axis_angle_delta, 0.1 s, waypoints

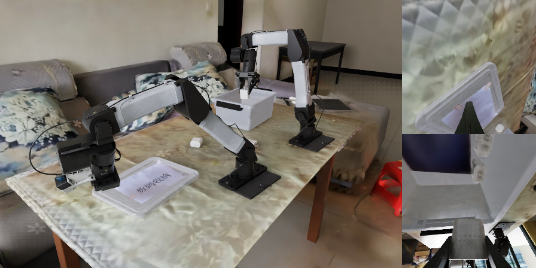R 295 -156 180, -14 36 -92, -98 -17 9, 41. L 175 662 84, 48 -13 -87, 84 -23 49, 0. Camera -533 988 553, 64 -66 -39, -71 -70 0

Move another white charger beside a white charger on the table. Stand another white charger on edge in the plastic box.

right position: -0.4 1.0 -4.1; rotation: 0.80 0.16 -0.58 2.2; gripper: 3.1
left position: 0.0 0.0 0.0; rotation: 0.17 -0.57 -0.81 0.2
